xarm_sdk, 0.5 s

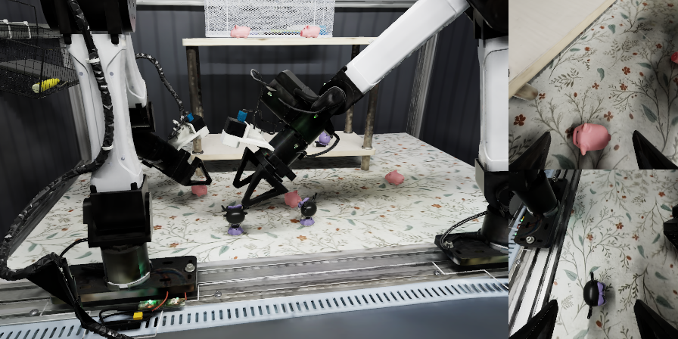R 140 118 89, -10 72 -69, 99 12 -2, 80. L 319 211 51, 40 -65 -65, -85 -53 1, 85. Camera -445 175 364, 92 -12 -37, -13 -99 0
right.set_servo_cartesian([140.5, 117.6, 89.2, -178.5, -46.5, 95.7])
right.set_gripper_position(723)
left.set_servo_cartesian([318.5, 210.9, 51.4, 179.3, -49.6, -57.7])
left.set_gripper_position(774)

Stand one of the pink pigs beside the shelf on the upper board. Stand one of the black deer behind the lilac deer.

right.set_servo_cartesian([139.3, 123.6, 80.9, -180.1, -47.6, 95.9])
right.set_gripper_position(731)
left.set_gripper_position(780)
